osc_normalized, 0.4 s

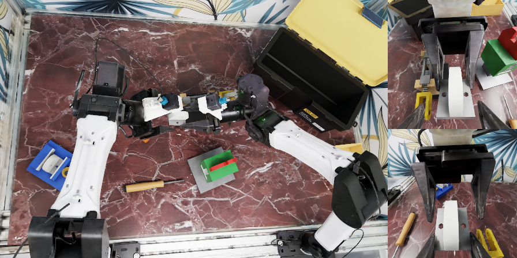R 353 91 165, -9 97 -20, 100 9 -1, 40. L 354 134 174, 9 -82 -56, -99 -10 -3, 66. Camera 153 197 857, 23 -18 -96, -4 -98 17

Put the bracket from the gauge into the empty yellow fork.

[0.000, 0.000, 0.000, 0.000, 0.000, 0.000, 1.00, -0.003, -0.003, 0.001, 0.000, 0.000, 0.000, -0.41]
